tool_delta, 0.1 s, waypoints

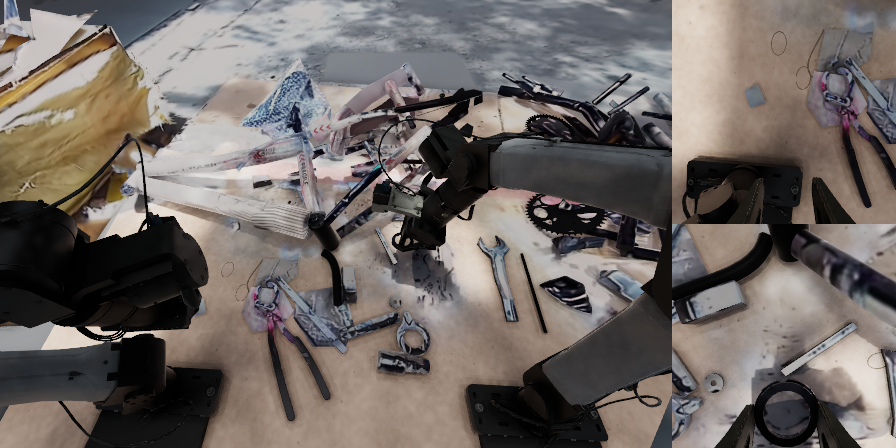R 132 489 359, -40 91 8, 27 3 96, 44. L -239 419 186, -1 94 35, 100 -1 4, 36. Camera 583, -1 78 63, 100 2 0

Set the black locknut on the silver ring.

R577482469490507513496 L500500500501499500501
